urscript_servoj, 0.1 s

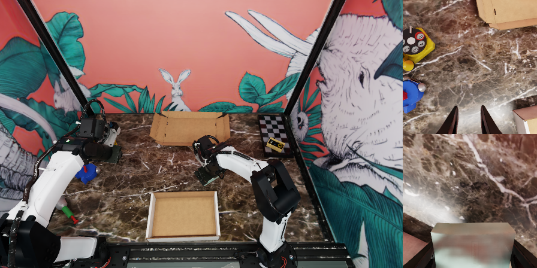R joints 35 103 72 -48 2 0, 307 -100 54, 17 8 -98, 56 -83 3, 79. L joints -4 77 72 -54 2 4, 329 269 194, 49 -8 -87, -17 -98 0, 29. Camera -126 -58 870, 64 -1 -77, -1 -100 0
servoj([0.6061, 1.8050, 1.2625, -0.8293, 0.0355, 0.0056]) # right
rq_move(46) # right
servoj([-0.0777, 1.3401, 1.2483, -0.9494, 0.0428, 0.0772]) # left
rq_move(178) # left

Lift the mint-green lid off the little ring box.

servoj([0.6041, 1.8383, 1.1969, -0.7427, 0.0063, -0.0012]) # right
rq_move(74) # right
rq_move(175) # left
